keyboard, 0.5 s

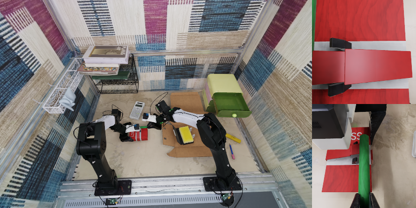R -72 806 453, -74 67 -6, -4 4 100, 13. L -192 863 419, 50 87 3, 5 1 -100, 79. Camera 883, -2 78 63, 100 3 0

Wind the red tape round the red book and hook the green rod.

R> d2 f31 s2 k1 l1 x13 L> f1 x42
